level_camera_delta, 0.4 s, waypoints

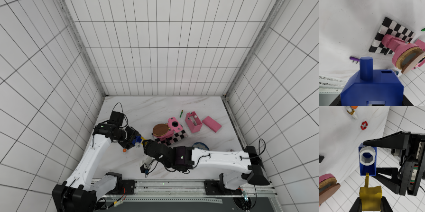R -69 634 283, -59 50 63, -66 -75 -3, 25. L -133 690 329, 51 84 21, 48 -48 73, 60. Camera 882, 0 76 64, 100 0 0

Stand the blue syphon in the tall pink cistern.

R488517510499499498475 L501500498499500500459
